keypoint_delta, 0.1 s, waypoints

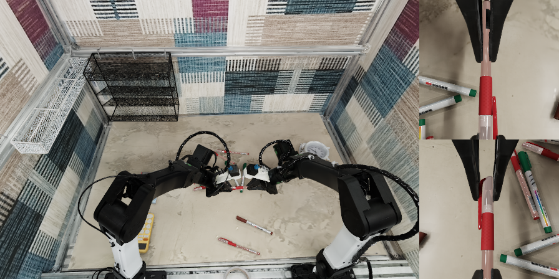R 145 797 413, -76 65 -3, -4 1 100, 8. L 60 798 409, 73 68 2, 3 0 -100, 13. Camera 880, -1 78 63, 100 1 0

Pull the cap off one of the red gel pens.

R558500508499500507500500492 L443502494501499513502499487
